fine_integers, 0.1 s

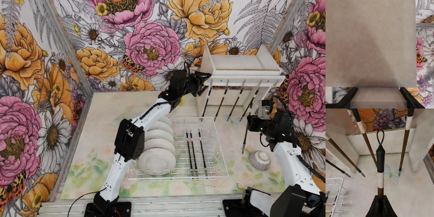R 346 -366 215, 85 10 -51, 2 -99 -16, 6. L 492 -166 333, 44 -90 -1, 1 -1 100, 59. Camera -137 63 868, 65 -1 -76, -2 -100 -1
34647,-36630,21503,-26045,990,-14631,623,49227,-16593,33254,15538,3661,3491,5927

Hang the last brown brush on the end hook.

36210,-39142,24160,-24124,-493,-17751,0,49256,-16608,33255,15538,3663,3492,4683
